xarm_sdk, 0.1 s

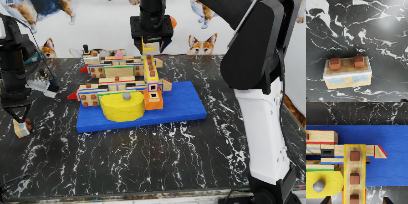R 357 -58 243, 35 3 -94, 9 -100 0, 51. L 295 346 80, -22 16 -96, -88 -46 12, 87. Camera -158 -35 505, 74 -4 -67, -6 -100 0
right.set_servo_cartesian([357.0, -58.0, 243.1, -179.9, -20.5, 5.1])
right.set_gripper_position(467)
left.set_servo_cartesian([295.4, 346.3, 80.4, 172.6, 13.8, -64.3])
left.set_gripper_position(799)

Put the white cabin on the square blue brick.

right.set_servo_cartesian([357.0, -58.1, 243.3, -179.8, -20.6, 5.1])
right.set_gripper_position(475)
left.set_servo_cartesian([297.4, 355.4, 80.4, 177.3, 21.1, -61.3])
left.set_gripper_position(810)
